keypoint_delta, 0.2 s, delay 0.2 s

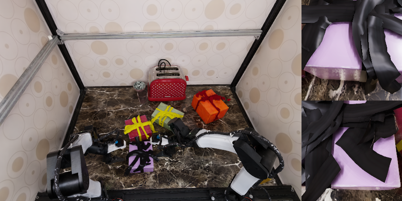R 36 809 348, -72 70 -1, -7 -6 100, 71. L -154 808 322, 75 66 9, 11 2 -99, 71. Camera 877, 0 77 64, 100 0 0

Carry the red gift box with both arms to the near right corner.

R474432595551546529521513510 L487450559511498561488468544
